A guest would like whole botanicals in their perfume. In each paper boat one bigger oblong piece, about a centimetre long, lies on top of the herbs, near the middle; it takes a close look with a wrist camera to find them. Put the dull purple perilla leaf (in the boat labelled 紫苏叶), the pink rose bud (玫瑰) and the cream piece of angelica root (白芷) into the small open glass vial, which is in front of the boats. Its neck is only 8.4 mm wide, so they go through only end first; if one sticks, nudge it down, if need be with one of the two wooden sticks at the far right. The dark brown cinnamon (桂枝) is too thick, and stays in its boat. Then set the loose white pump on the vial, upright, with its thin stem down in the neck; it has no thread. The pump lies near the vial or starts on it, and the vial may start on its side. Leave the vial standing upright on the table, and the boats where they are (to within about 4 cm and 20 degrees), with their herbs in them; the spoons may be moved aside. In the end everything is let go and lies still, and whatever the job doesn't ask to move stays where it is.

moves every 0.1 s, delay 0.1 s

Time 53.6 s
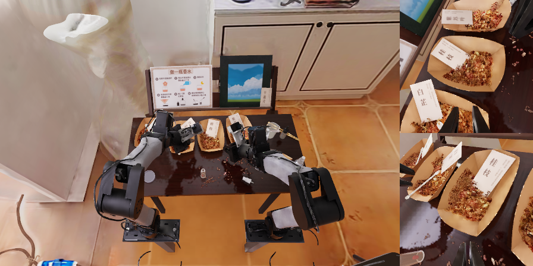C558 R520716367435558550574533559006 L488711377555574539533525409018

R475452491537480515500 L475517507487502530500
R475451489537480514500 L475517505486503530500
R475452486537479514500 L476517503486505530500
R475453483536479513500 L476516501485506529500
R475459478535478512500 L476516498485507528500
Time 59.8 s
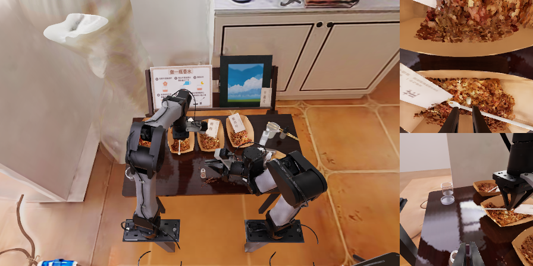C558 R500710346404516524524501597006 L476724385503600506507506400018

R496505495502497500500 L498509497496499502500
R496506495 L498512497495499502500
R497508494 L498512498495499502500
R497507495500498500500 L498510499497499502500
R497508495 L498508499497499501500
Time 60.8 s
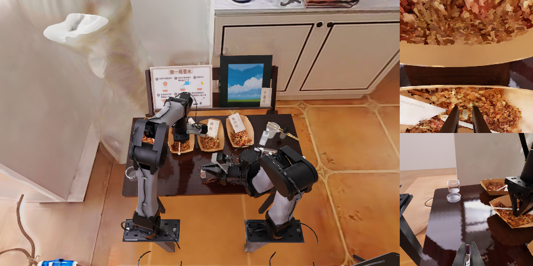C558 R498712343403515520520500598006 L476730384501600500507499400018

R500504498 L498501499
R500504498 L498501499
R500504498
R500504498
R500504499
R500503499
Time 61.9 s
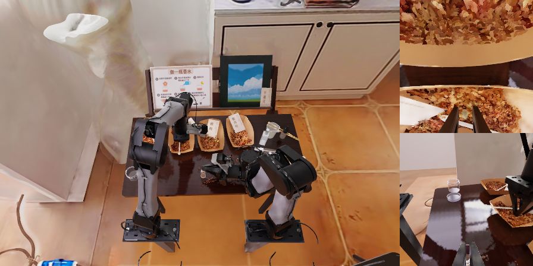C558 R498713343403515520520500598010 L476730384500600499507499400018

hold
hold
hold
hold
hold
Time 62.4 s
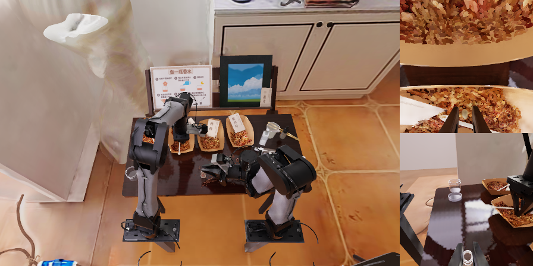C558 R498713343403515519519500598012 L476730384500600499507499400018

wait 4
L500501500
L500502499
L500502499500499500495
L500502499500499500495
L500502499500500500494
L500502499500500500495
L500502499500500500495
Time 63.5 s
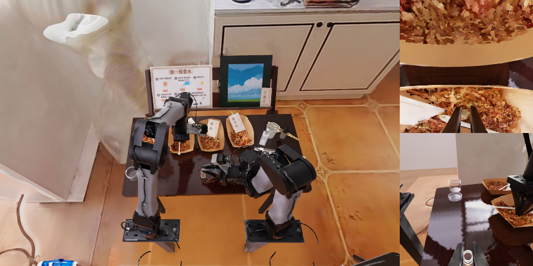C558 R498713343403515519519500598012 L476730384500600499507499400010

L500502499500500500495
L500502499500500500495
L499502499499500500495
L499502499500500500495
L500502499500500500495
L500501499500500500507
hold
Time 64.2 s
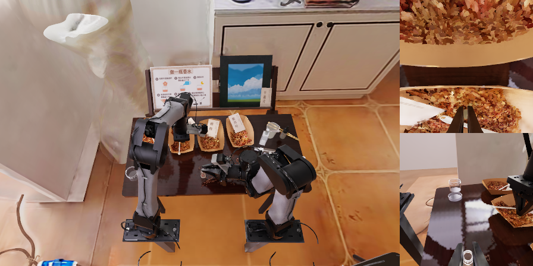C558 R498713343403515519519500598012 L476730384500600499507499400006

hold
hold
R497487507504501502505
R495473514509502504505
R493460520513503505500
R494463518512503505500
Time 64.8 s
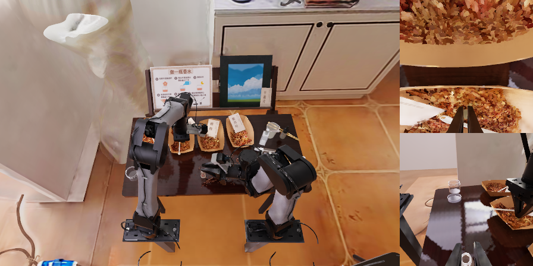C558 R497709345403512520519495598016 L476730384500600499507498400007

R506471515507510499500
R517481511502517494500
R527491507498523489505
R534510503493525485505
R535532503488524482505 L501485504505500499500
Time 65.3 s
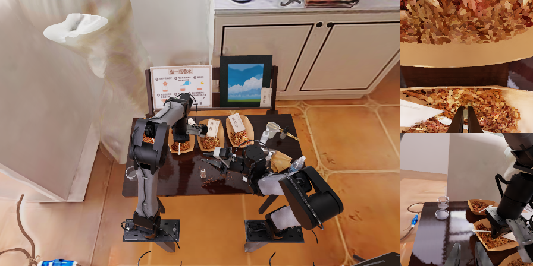C558 R501694346406508533531481593021 L475731383500600498507498400007

R533541503486523481500 L502470507509500498500
R532541502487521482500 L503455510514500496500
R525533501489516486500 L503455510514500496500
R529531500490517484500 L505460506515496491500
R534532499490518481500 L508471500515493486500
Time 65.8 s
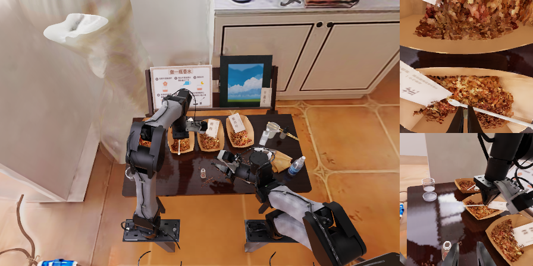C558 R509703346417526549546485587023 L476721385503600508508508401007

R540531496491520477500 L512478495515490480500
R543534495489520475500 L516477498517489475500
R543537494486518472505 L519475502519489471500
R541534494485516472505 L521475503520490470500
R538525494485514472500 L523474503520491469500
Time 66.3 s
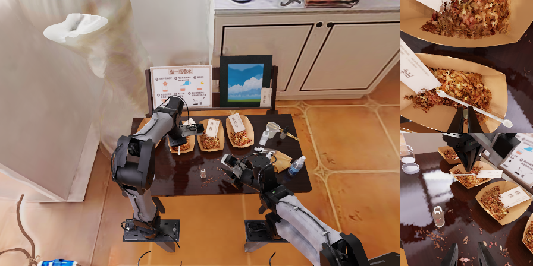C558 R521712344436551558557481580027 L476720376521596520525515404007

R537520493485512472500 L525472503520492468500
R536517491485510473500 L525471503521494467500
R534517489484507473500 L525469503521495466500
R532518487482505472500 L525467502521497466500
R531516486482504472500 L526464503521499466500
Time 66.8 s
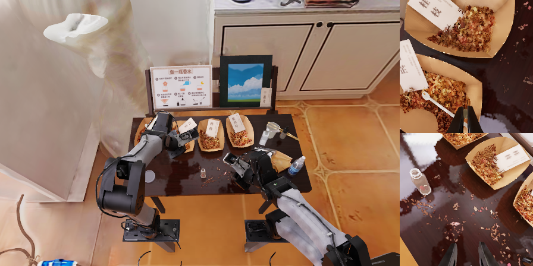C558 R531717342460575552559479578027 L480720369545582536542516411007

R530511486483503473500 L526461501521502465500
R530509486483502473500 L525460498521504465500
R530505486483501474505 L525458494521507465500
R529504486482500473505 L525455492521509466500
R530503485482499473500 L526453489520512467500
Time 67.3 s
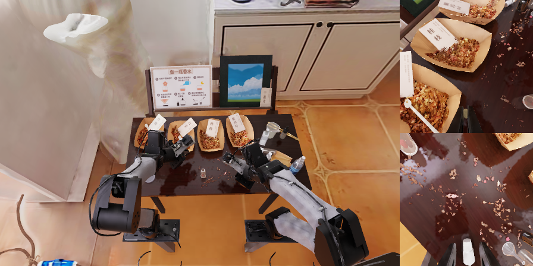C558 R537721340483593532555482582032 L485718362569557545550508414007

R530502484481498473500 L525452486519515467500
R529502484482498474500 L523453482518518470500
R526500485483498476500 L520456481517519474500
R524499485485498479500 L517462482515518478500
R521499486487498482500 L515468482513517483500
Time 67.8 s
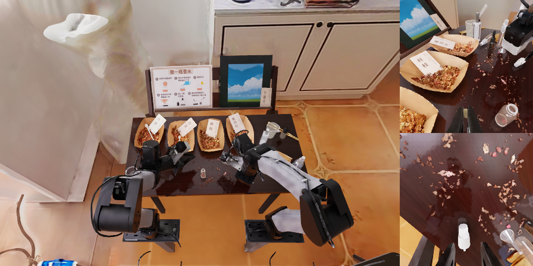C558 R542724339504599513550487586032 L491711355587528539541500409007

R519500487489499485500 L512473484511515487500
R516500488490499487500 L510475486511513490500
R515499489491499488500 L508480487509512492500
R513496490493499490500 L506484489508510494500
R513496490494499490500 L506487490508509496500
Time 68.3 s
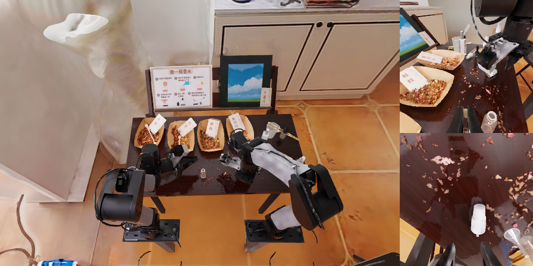C558 R544726339511599504549491587032 L494708351594517531532499405007

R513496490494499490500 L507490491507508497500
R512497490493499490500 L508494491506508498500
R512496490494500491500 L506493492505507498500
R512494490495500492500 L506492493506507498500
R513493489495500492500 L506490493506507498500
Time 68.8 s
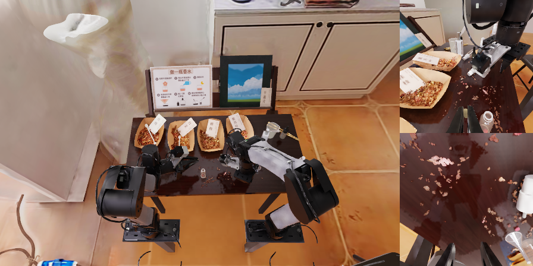C558 R544728339513599502548492587032 L494709350594517529530498405007

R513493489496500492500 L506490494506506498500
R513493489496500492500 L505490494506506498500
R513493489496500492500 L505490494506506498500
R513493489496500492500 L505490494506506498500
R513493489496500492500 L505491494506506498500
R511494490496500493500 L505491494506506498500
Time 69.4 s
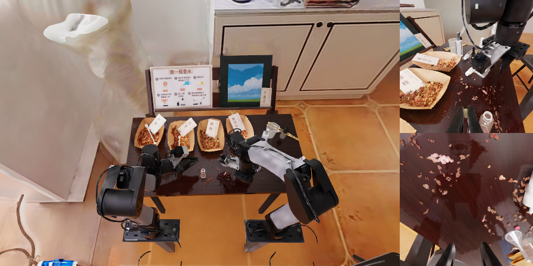C558 R544727338515599502547491588032 L494709350594516529530499405007

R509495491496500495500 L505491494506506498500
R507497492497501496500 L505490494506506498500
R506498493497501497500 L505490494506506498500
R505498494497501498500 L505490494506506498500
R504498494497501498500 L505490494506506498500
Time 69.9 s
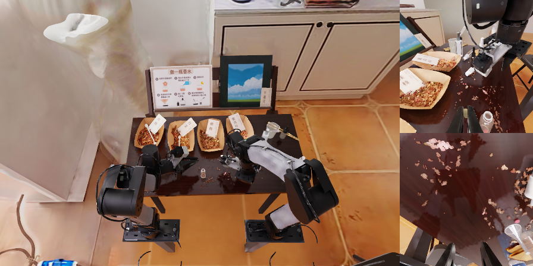C558 R546726338518598501547491588032 L494709350594516529530499405007

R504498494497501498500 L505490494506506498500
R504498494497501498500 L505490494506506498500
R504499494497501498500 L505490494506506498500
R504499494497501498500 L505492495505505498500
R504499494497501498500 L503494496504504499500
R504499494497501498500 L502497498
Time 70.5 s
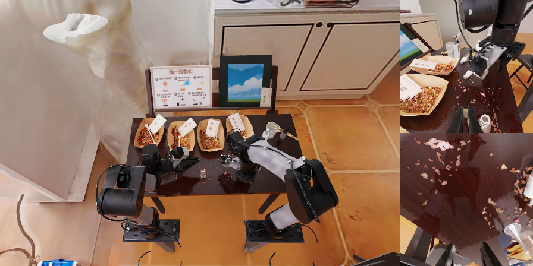C558 R546726338518598500547491588032 L496707349596514526525503403007

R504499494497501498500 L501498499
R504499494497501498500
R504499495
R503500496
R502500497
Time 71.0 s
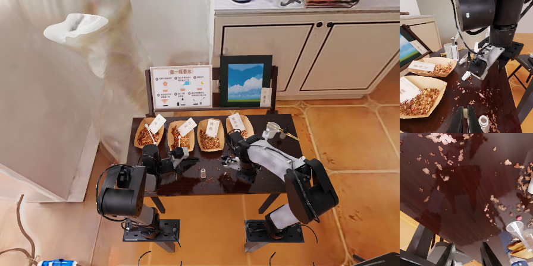C558 R546726336520598498547492588032 L496706349596513525525502403007

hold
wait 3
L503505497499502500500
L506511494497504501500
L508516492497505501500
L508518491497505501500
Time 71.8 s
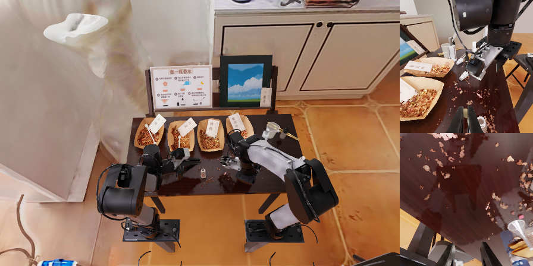C558 R547726336520598498547492588032 L497708347597514521521501402007

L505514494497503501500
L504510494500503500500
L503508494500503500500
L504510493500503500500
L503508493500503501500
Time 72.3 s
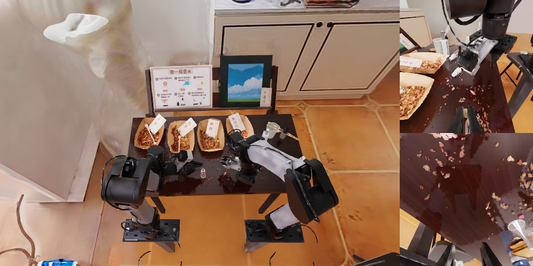C558 R547726336520598498547492588032 L499712345597515516517497401007

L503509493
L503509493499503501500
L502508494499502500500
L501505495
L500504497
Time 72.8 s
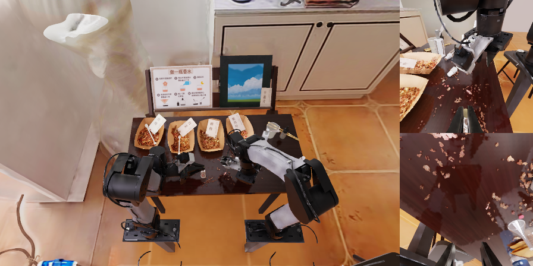C558 R547726336520598498547492588032 L501713344598516514514498401007

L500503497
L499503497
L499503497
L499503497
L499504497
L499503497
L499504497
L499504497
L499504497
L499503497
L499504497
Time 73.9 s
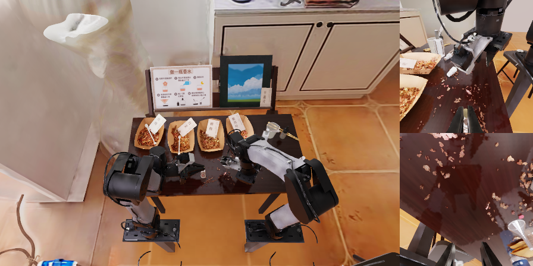C558 R547726336520598498547492588032 L501713343598515514514498401007

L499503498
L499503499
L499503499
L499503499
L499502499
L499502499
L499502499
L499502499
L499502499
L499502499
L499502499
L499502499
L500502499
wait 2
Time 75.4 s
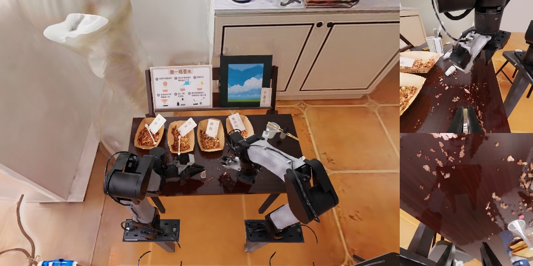C558 R547726336520598498547492588032 L501714343598515513514498401007

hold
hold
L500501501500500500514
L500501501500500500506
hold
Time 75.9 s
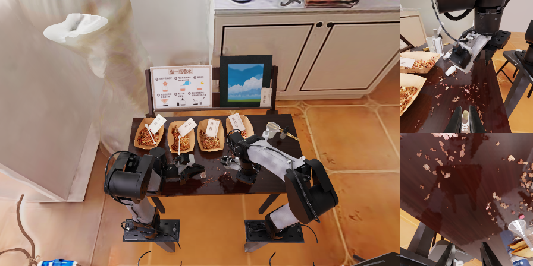C558 R547726336520598498547492588032 L501714343598515513514498401016

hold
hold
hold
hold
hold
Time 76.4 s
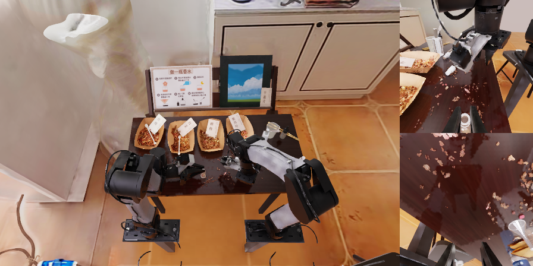C558 R547726336520598498547492588032 L501714343598515513514498401013

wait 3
R497488504507500504500
R495475508514500508500
R493463513519498511500
R491458518521496512500
R491473523512490507500 L500486508506499500500
R490487528504485502500 L500474516512499499500
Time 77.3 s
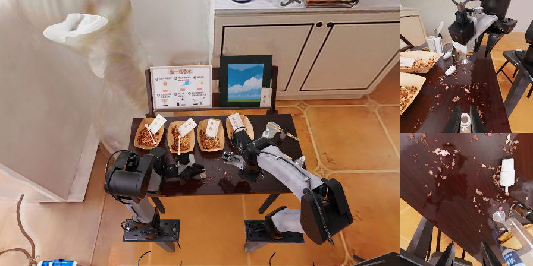C558 R545716338511598515546482587032 L501714343598515513514498401013

R490494531500484500500 L500468520515499499500
R488497533500483500500 L491467522513495499506
R487498535500481501500 L482470521509491500506
R485498536501481502500 L476472520507489500500
R484499540501479502505 L469477517503486500500
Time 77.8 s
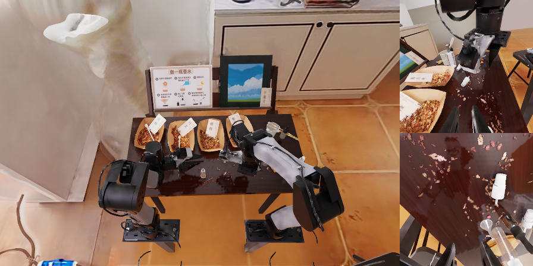C558 R545718346514599509529487595032 L497702351597510522520516403018

R483501541502478503505 L464485513499484500500
R483500538503480504500 L466491509496485500500
R485503533503485505500 L470496504494487499500
R486504528502488505500 L475500501493489499500
R486505526502491505500 L477502499493489499500
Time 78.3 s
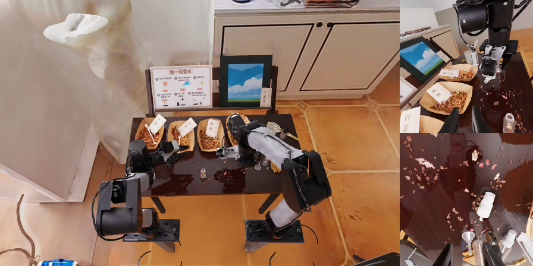C558 R544721353515599507511492599036 L484696357591509541539518410018

R486504524502493505500 L481502497494491499500
R486503522503494505500 L484503497494492499500
R486499520504496506500 L490504497495495499500
R487499519504497506500 L492505496495495499500
R487499518504498506500 L492504496496496499500
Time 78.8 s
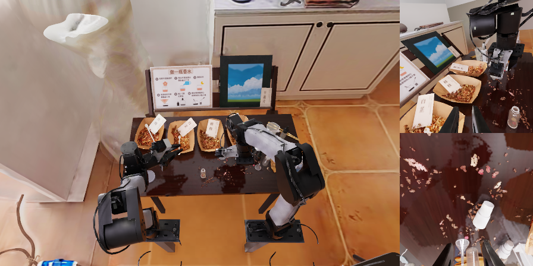C558 R543724355515599505506494600036 L478695357587510548547515413018

R487501518503498506500 L490503496497495499500
R488501518503498506500 L490502497497494499500
R488501518503498506500 L490502496497495499500
R487499517503499506500 L492502496497496499500
R487498517504499506500 L495503497496497499500
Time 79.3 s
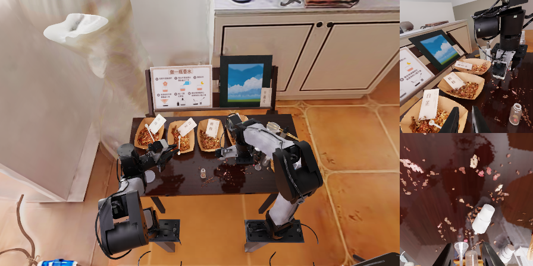C558 R543726356516599503506496600036 L474695357584510553552515416018

R487497517504499507500 L498503496497498499500
R488497516504499507500 L499503497
R487497516504499506500 L499502497
R488497515504498506500 L499502497
R488497515504498506500 L499502497
R488497515504498506500 L499502497
R488497515504498506500 L499502497
R488497515504498506500 L499502497
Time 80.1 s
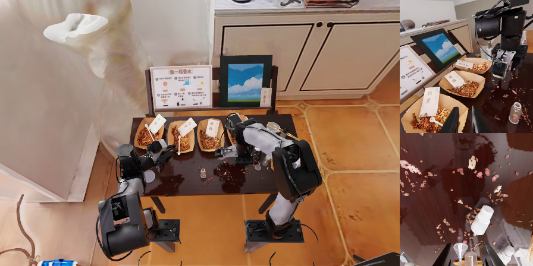C558 R543726356515599503506496600036 L474695357584511554552514416018

R489497514504499506500 L499502498
R492498509502499504500 L499502499
R496499505 L499502500
R498500502 L499502501
R499500502 L499502501
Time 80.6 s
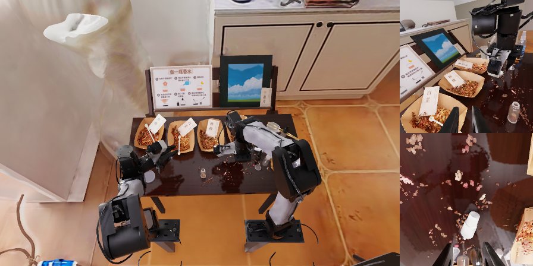C558 R540725359511599506504493600036 L474695356584511554553513416018

L499502501
L499502501
L499502501
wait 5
R499506500499501500500
R500511501498501500500
R500514501497501500500
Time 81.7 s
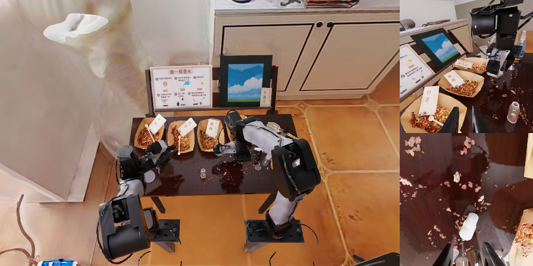C558 R540726360511599505504494600036 L474696356584511554553513416018

R500513501497501500500
R500510500497501500500
R499507500
R500507500498501500500
R500508500498501500500
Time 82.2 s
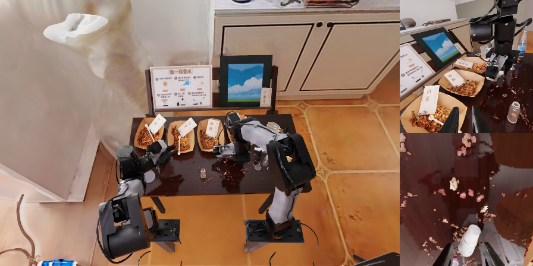C558 R540731360511599502506498600036 L474696356583511554553512416018

R500508500
R500505500
hold
hold
hold
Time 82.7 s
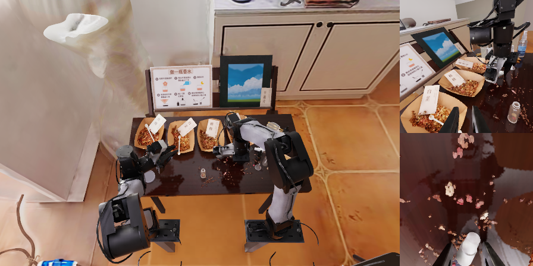C558 R540733361511599500506499600036 L474696357583511555553512416018

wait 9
R501500498499500500495
R501500498499500500495
R501500498499500500494
R500500498499500500494
R500500498499500500494
R500500498499500500494
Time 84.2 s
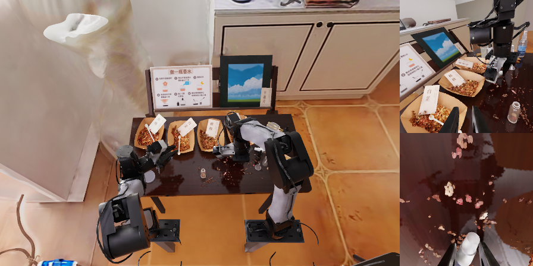C558 R540733361510599500506499600026 L474696357583511555553512416018

R501500499499500499494
R501500499499500499494
R501500499499500499494
R501500498499500499494
R501500498499500499495
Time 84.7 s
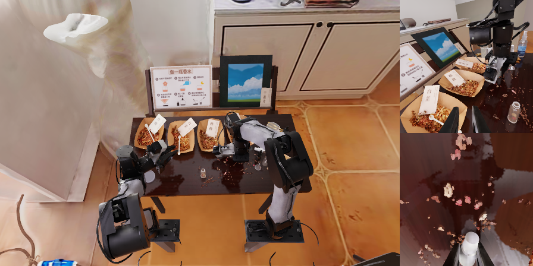C558 R540733361510599500506499600020 L474696357583511555553512416018

R501500498499500499495
R501500498499500499507
R501500498
R501500498
R501500497
